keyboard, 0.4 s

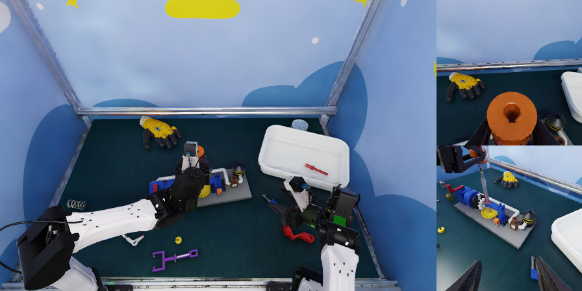R 185 685 356, -66 38 65, 70 0 71, 59. L -68 640 480, 9 18 98, 100 0 -9, 44. Camera 883, 0 77 64, 100 0 0

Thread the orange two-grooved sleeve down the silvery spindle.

L> q1 x44
